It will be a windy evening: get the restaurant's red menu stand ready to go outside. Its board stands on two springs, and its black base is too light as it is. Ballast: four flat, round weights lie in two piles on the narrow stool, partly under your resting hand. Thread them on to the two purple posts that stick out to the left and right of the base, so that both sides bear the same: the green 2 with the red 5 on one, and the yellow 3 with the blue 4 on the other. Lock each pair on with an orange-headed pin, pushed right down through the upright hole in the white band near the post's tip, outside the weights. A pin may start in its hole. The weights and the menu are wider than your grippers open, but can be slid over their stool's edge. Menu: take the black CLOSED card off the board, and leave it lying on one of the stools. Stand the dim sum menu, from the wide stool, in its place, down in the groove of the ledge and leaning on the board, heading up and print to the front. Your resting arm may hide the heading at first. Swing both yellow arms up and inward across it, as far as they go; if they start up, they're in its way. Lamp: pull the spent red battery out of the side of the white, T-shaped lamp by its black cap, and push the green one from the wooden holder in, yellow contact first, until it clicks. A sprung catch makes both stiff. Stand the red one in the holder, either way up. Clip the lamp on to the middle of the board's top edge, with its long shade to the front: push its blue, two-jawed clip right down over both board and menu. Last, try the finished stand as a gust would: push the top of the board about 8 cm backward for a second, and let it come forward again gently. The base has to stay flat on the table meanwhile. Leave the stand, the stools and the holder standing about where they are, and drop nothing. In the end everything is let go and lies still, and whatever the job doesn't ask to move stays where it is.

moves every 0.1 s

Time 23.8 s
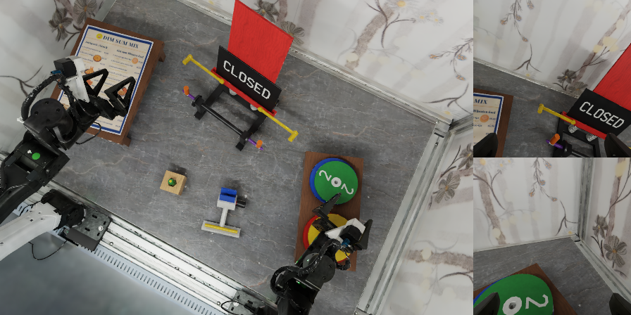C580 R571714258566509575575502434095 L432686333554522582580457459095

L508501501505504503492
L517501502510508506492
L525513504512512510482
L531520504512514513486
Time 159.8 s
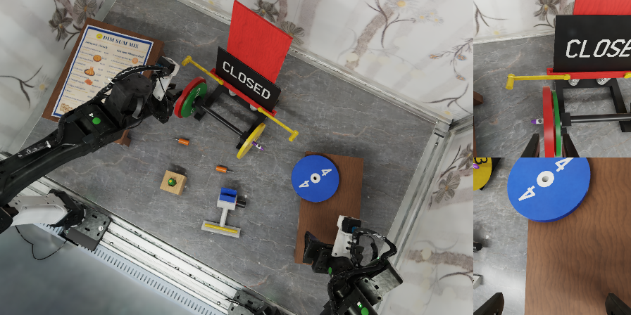C580 R553721240490581557597520489088 L461708332554564555575494434021

L472553491479517505511
L466555500479517502511
L468560506480514502512
L475565507480512502506
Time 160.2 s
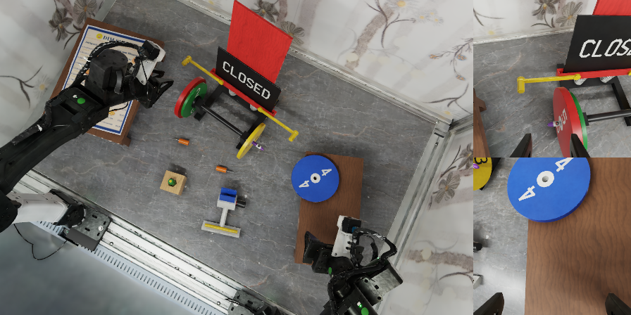C580 R553721240490581557597520489088 L454709340562563547569486429034

L482562500482510503500
L493564496483508504500
L503564494485507505500
L504561491485506506500
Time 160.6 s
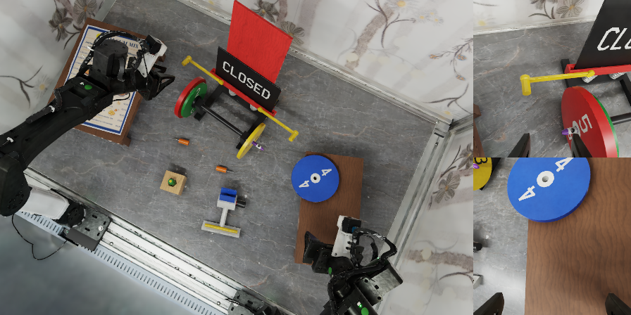C580 R553721240490581557597520489088 L453719347565564540564481426037

L501563490485505507500
L500559488486504507500
L499554487487503507500
L495549483486503508500
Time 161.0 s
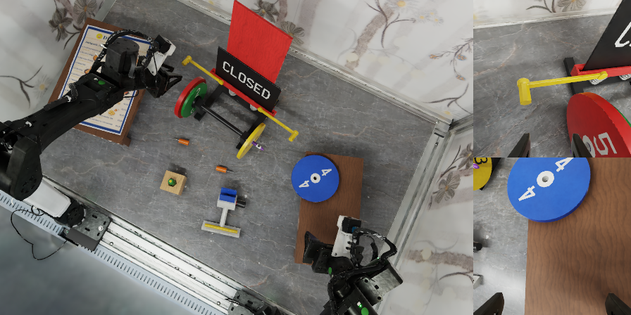C580 R553721240490581557597520489088 L457727351566565537563479425037

L491543480486502508500
L492539477487502507500
L494540473486502508500
L496542469486502508500
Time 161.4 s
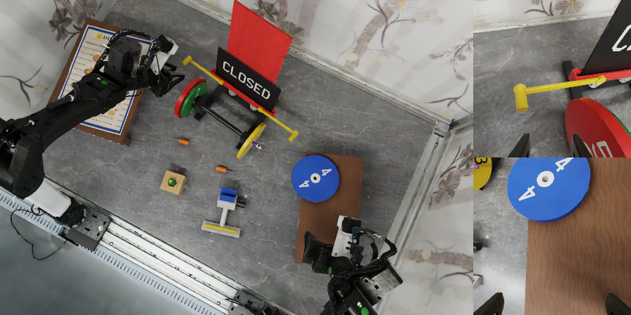C580 R553721240490581557597520489088 L459727351567564537562480424037

L496543468485501509500
L494543469485500509500
L491545470485499509500
L488545472485499510500
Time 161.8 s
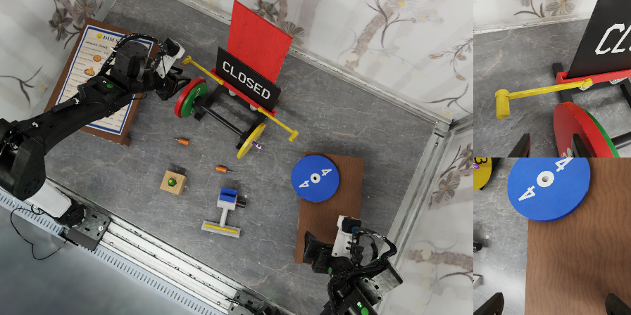C580 R553721240490581557597520489088 L463726349568563536560479423037

L487545472485499510500
L487546471485499510500
L487546471485500510500
L485546472485500511500
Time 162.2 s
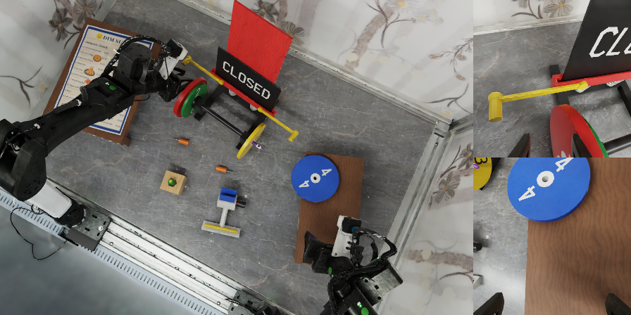C580 R553721240490581557597520489088 L465726348568563537561479423037

L483547472485500511500
L483547473485500511500
L483547473485500510500
L483546473485501510500
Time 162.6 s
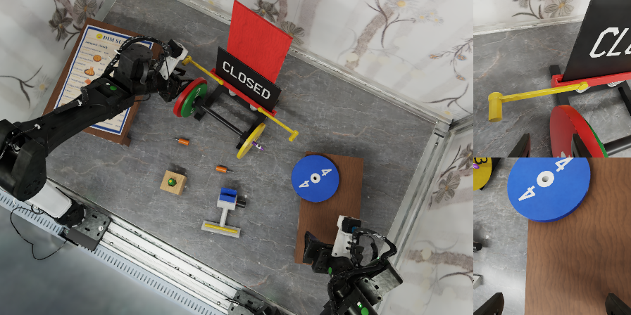C580 R553721240490581557597520489088 L465726348568563537561479424037

L483546473485501510500
L484543474485501510500
L487535478487501508500
L491526483490501506500
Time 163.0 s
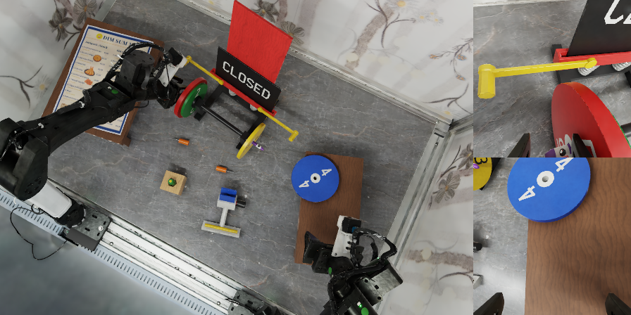C580 R553721240490581557597520489088 L462734344564570533563477426037

L494517487492501504500
L497508492495501502500
L499503496
L501500498
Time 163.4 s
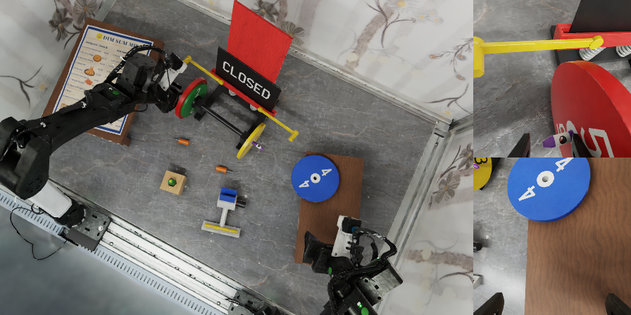C580 R553721240490581557597520489088 L460738341562573528563475427037

hold
hold
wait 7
L487498496498501502500
L473497491495501503500
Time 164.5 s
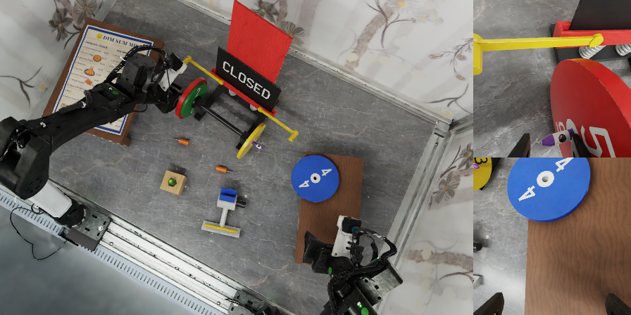C580 R553721240490581557597520489088 L460738340562574526563474427037

L461482481496502506500
L453464474499502507500
L463453472505505510500
L474455470507510513500
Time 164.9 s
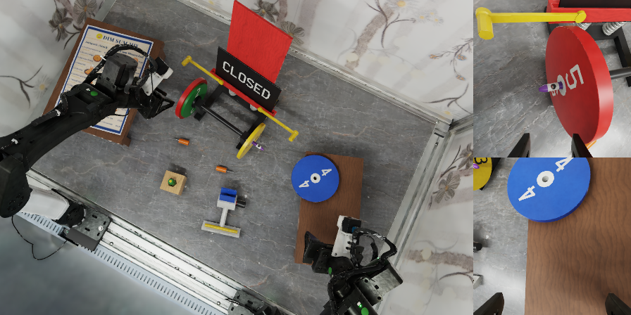C580 R553721240490581557597520489088 L450729332560578521560474425037

L484476471505513519500
L489489475505514522500
L490496480505514524500
L488500484505514525500
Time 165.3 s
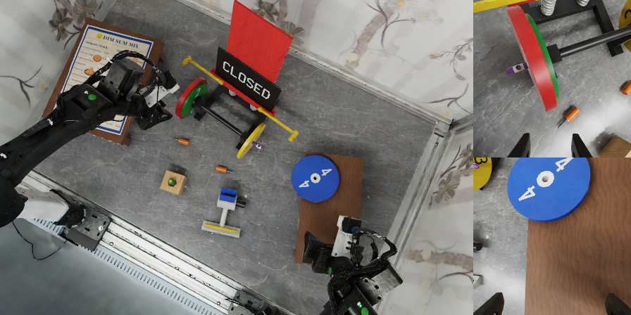C580 R553721240490581557597520489088 L451724323552585513551482416037

L488504489505514525500
L487508490504515526500
L486510491503515526500
L487509493504515525500
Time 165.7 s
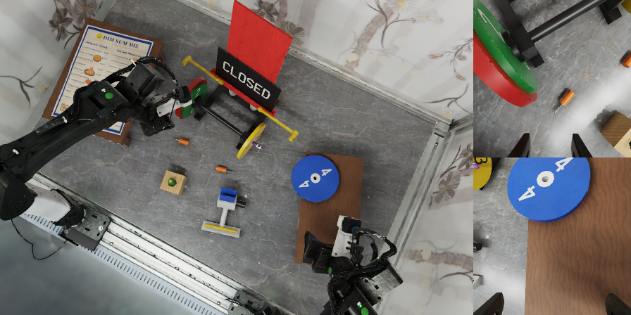C580 R553721240490581557597520489088 L453726316533594505535492407037

L487508494504515525500
L487508495504516525500
L487507496504516525500
L486507497504516525500
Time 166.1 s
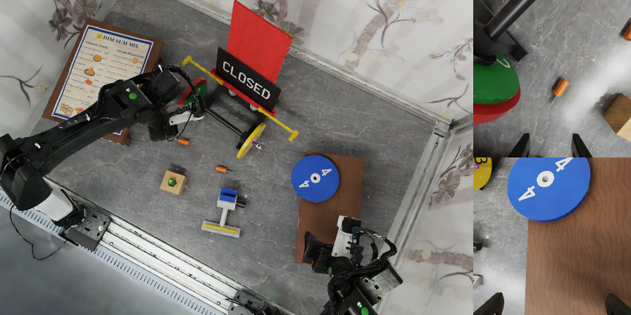C580 R553721240490581557597520489088 L455729312515599500519497402037

L486507498504517525500
L486508498504517525500
L487508499504517525500
L487508500504518525500
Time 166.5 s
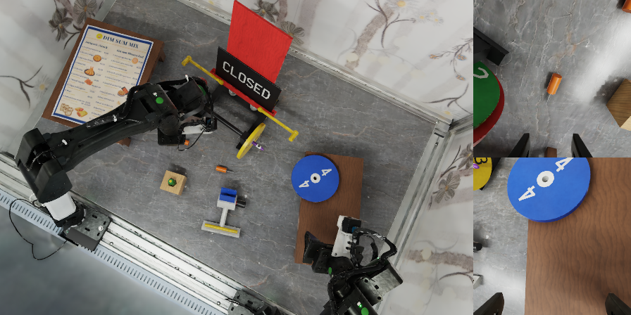C580 R553721240490581557597520489088 L456733309496600499501499400037

L490509502505518524500
L493510504505518523500
L495514506505516521500
L495516507505513518500
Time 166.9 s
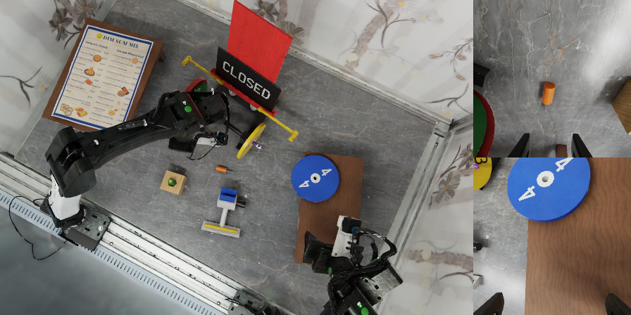C580 R553721240490581557597520489088 L460739307480598502484499401037

L493515508504511516500
L490507510504508512500
L489504511504505510500
L487503510505504508500
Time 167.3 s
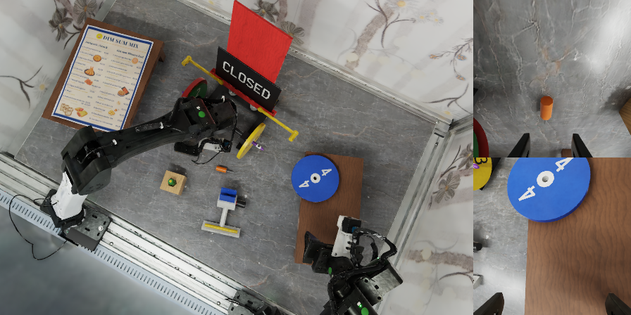C580 R553721240490581557597520489088 L461744307473596503478497402037

L488504509504503507500
L488506509504503507500
L488508508504502507500
L487510508504502507500
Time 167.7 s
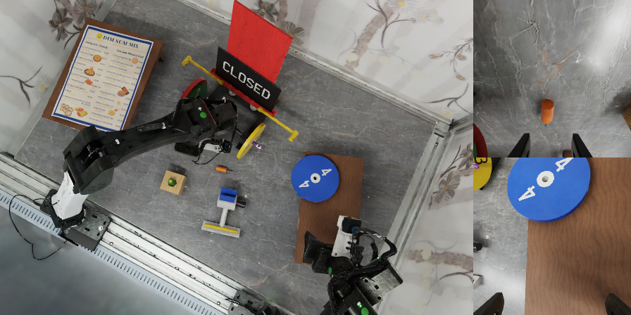C580 R553721240490581557597520489088 L461746307472596503477497403037

L488510508504502507500
L488508508504502506500
L489505508504502506500
L488502508504502506500
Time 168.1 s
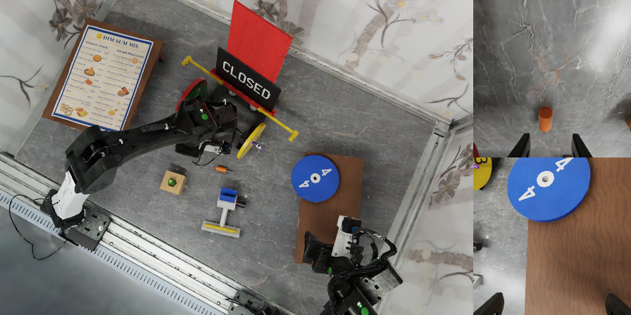C580 R553721240490581557597520489088 L460748307471596503477496403037

L489500509504502506500
L489500509504502506500
L489500508504502506500
L490499507503501505500
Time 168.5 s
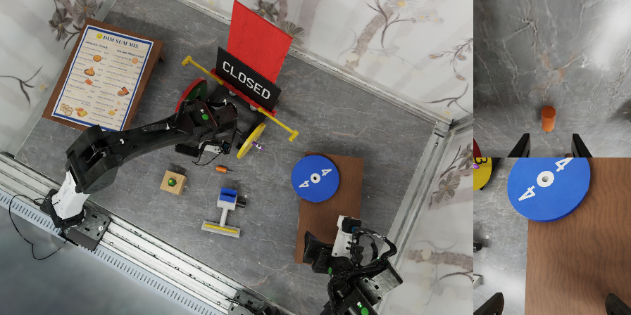C580 R553721240490581557597520489088 L460748308469595506476498403037

L491499505502501504500
L493499502501501503500
L494499500
L496499499
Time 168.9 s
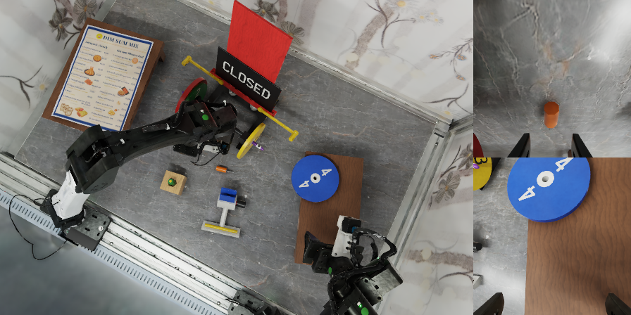C580 R553721240490581557597520489088 L458748309467594508474499403037

L498499499
hold
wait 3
L502504501500500499495
L502508501500501499495
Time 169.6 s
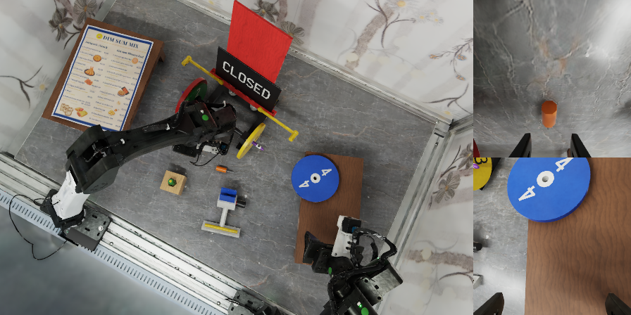C580 R553721240490581557597520489088 L458749309466594508474499403035

L503511502
L504511503
L506512503
L505514503
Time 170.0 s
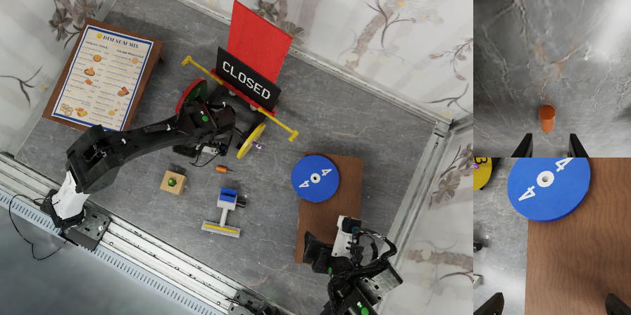C580 R553721240490581557597520489088 L457750309466594508473498404033

L504515502501501499500
L504516502
L504514503
L505511503
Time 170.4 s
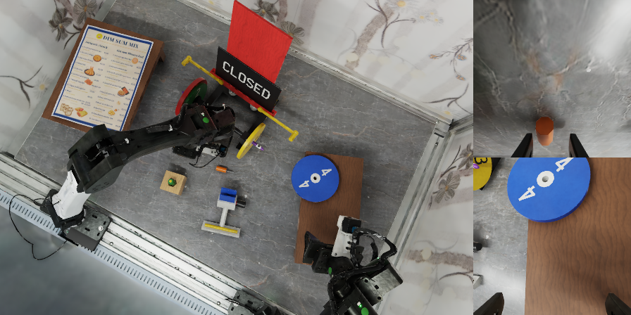C580 R553721240490581557597520489088 L457753308465593507473497404033

L505508503
L505506503
L505506503
L504505502
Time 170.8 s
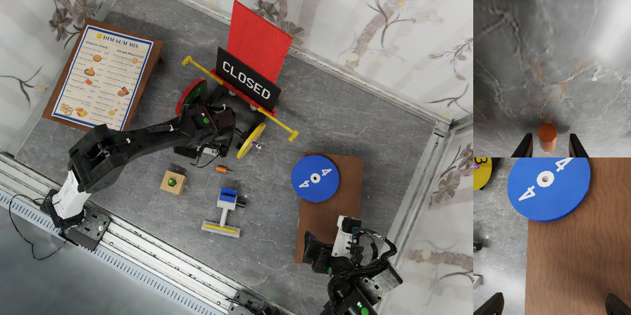C580 R553721240490581557597520489088 L457755309466594508473498404033

L503503502
L502501501500501499467
L501499501500501500467
L501499500500501500487
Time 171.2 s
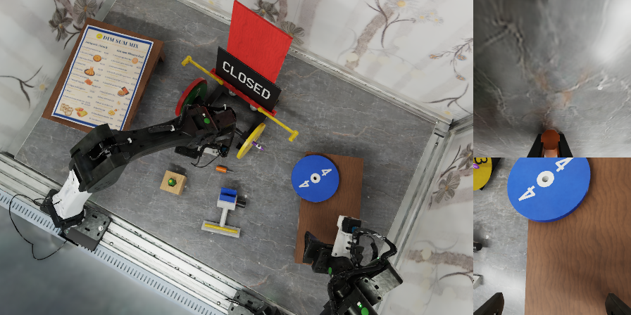C580 R553721240490581557597520489088 L458755309466594509472499404013

L500499500500500500487
L500499500500500500487
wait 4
L500488498497501499490
L499477496495503498490
L499459499492503492490
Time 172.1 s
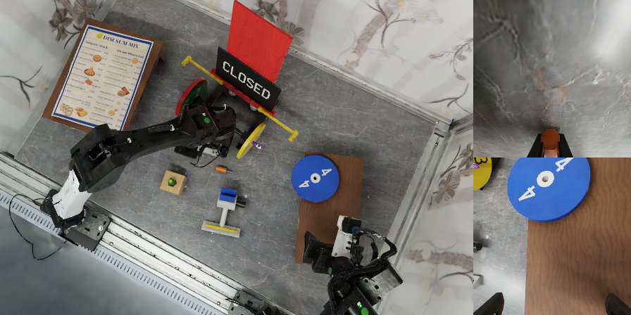C580 R553721240490581557597520489088 L458755309466594508470498404013

L498445504491503485490
L497435511490502478490
L498433513489502474490
L499441512488503473490
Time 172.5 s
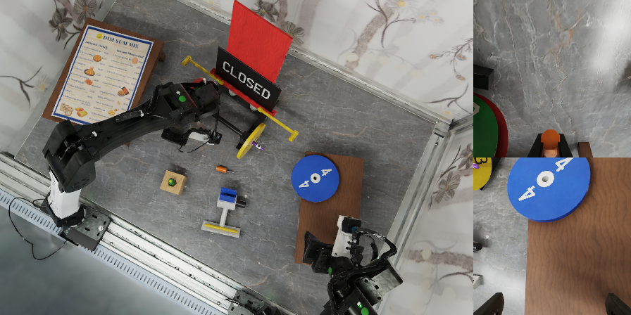C580 R553721240490581557597520489088 L456738314484599500469495405013

L500450510487504474490
L502456510487505473490
L503458510487505472490
L505459511488505471490
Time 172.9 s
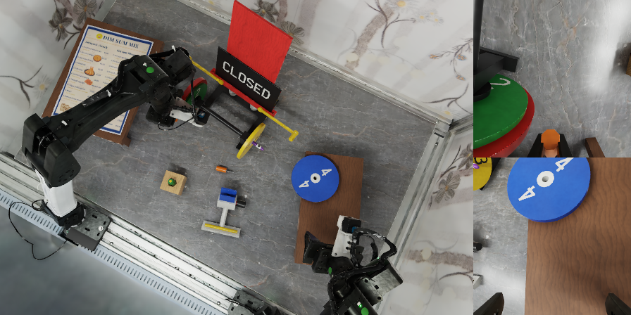C580 R553721240490581557597520489088 L453729321505599488467490406013

L506460511489506470490
L507462510489506470490
L508465509489506469490
L509470509489506469490
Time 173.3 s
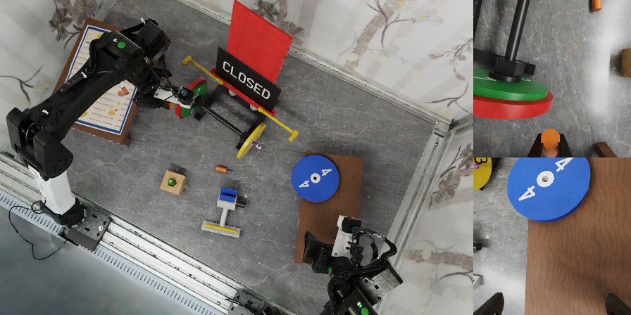C580 R553721240490581557597520489088 L452721327529593478463490408013

L509476508489506470490
L510483509489505470490
L511486509489505470490
L512487509489505469490
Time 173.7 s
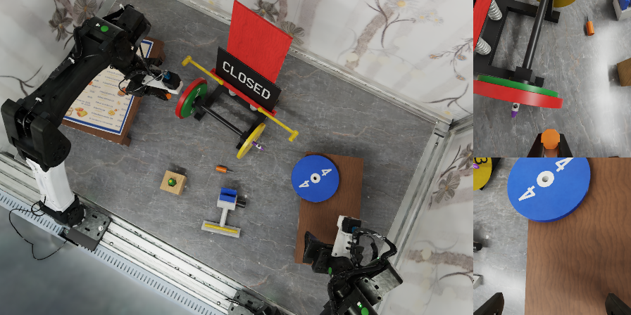C580 R553721240490581557597520489088 L452719332549582469458491410013

L512486510490504469490
L512487510490503468490
L512487510491502468490
L513489511491501469490
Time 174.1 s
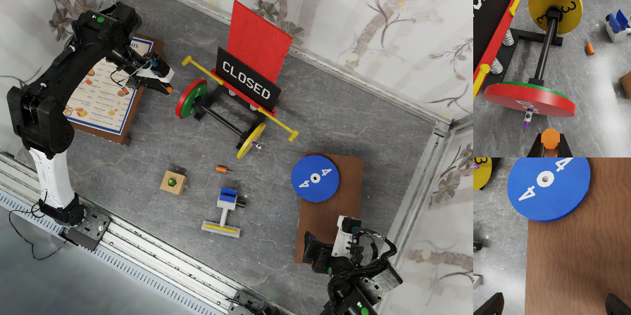C580 R553721240490581557597520489088 L454721336566564461454493412013

L513491513492500470490
L514495513492499472490
L514497511493499476490
L513496509494498480490
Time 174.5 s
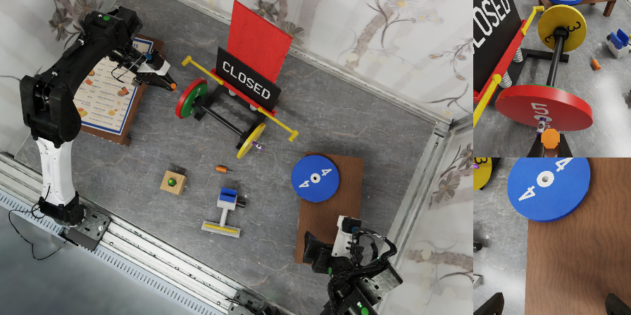C580 R553721240490581557597520489088 L456725340576547456453496412013

L515493505496499484490
L514490502497498487490
L514491501499499489490
L514493500498499491490
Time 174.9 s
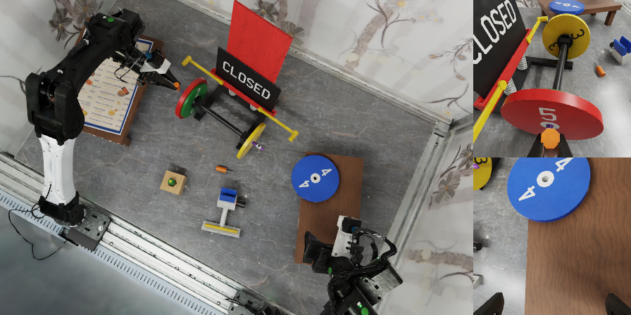C580 R553721240490581557597520489088 L459725341580541456453498412013

L514495497497499493490
L514497495496499494490
L513498495496499494490
L510494498497499494490
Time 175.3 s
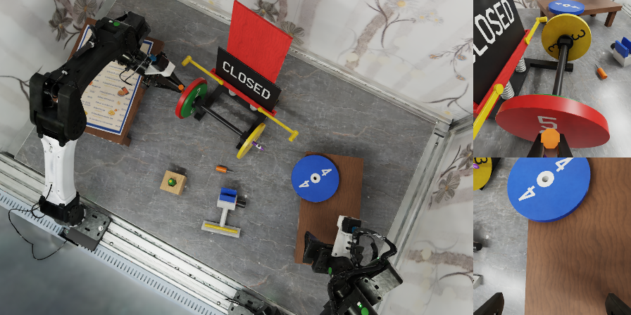C580 R553721240490581557597520489088 L461727340580540455452498412013

L508491500498498494490
L506490500498498494490
L506490500498499494490
L506488501500499493490
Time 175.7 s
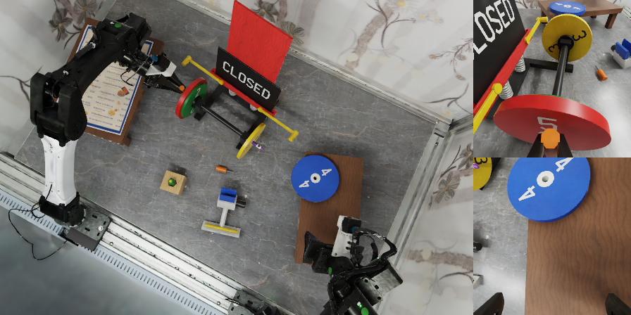C580 R553721240490581557597520489088 L462728340580539455453496412013

L506488501500499493490
L505488501500499494490
L504490501501500495490
L503492500501500497490
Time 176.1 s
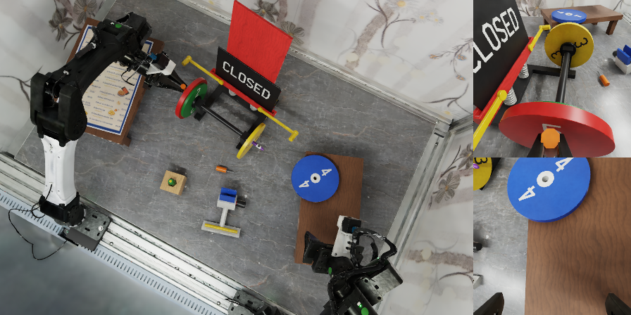C580 R553721240490581557597520489088 L463727340582536456454497411013

L501494499
L500495499
L499496499
L498497499
L498497499
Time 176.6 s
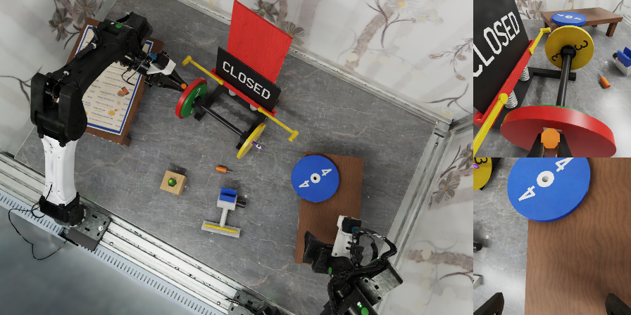C580 R553721240490581557597520489088 L463726340583534456453498412013

L498497499
L499498499
hold
hold
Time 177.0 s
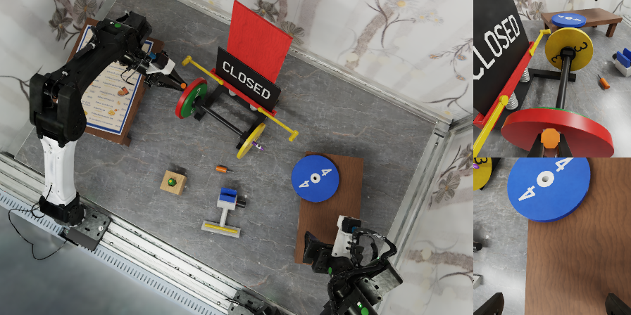C580 R553721240490581557597520489088 L463725340583534456453499412013

L499502500
L499502500
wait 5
L498503500
L497505501501499499490
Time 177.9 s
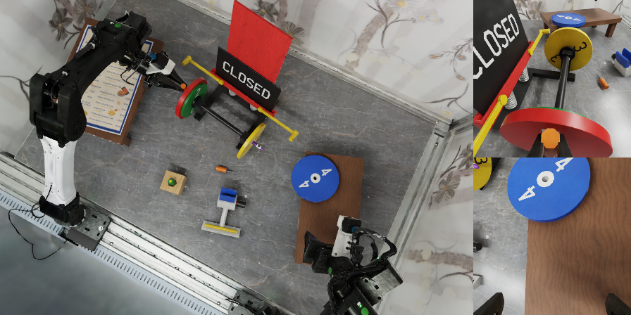C580 R553721240490581557597520489088 L463725340583534456453498412013

L498505500
L499504500
L500501502
L500499503
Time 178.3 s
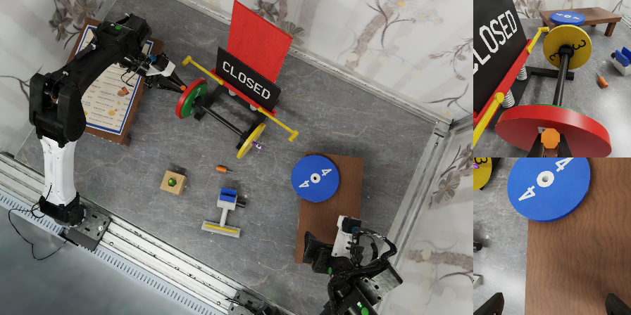C580 R553721240490581557597520489088 L463726339583534455453498412013

L500499502
L500499502
hold
hold
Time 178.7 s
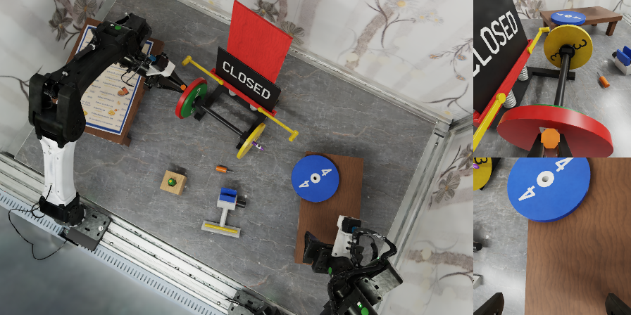C580 R553721240490581557597520489088 L463726339583535456453499412013

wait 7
L500501500
L500502500499500500490
L500504500
L500506499498500501490
L500506499
L500505500
L500505500
L500505500
L500505500
L500505500
L500505500
L500505500
L500505500
L500505500
L500504500
L500504500
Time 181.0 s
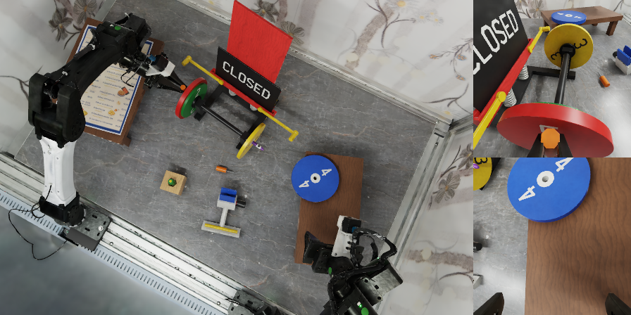C580 R553721240490581557597520489088 L463727339583535456454499411013

L500504500
L500503500
hold
hold
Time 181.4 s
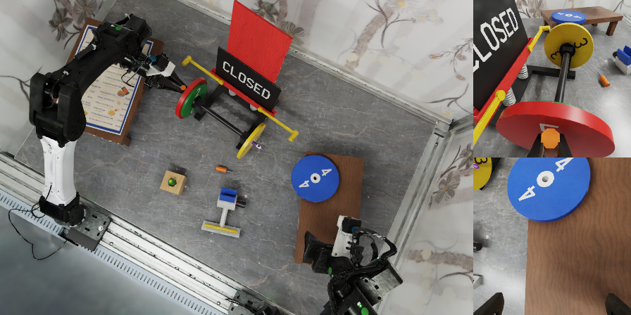C580 R553721240490581557597520489088 L463727339583534456454498411013

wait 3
L500504500
L500507500
L500508500
L500510500
L500512499
